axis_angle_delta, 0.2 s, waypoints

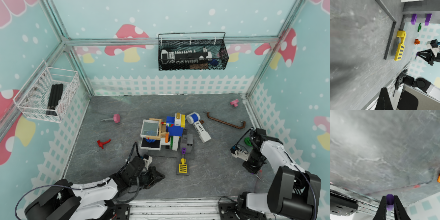R 173 -384 63, -10 -15 -98, 68 -73 4, 13. L 145 55 54, 22 -81 -55, 18 -52 83, 0. Camera -121 48 892, 63 -1 -77, -1 -100 0

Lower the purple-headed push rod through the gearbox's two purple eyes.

right position: 0.0 5.4 3.8; rotation: 0.44 -0.74 -0.51 13.1; gripper: 0.0
left position: 0.0 0.0 0.0
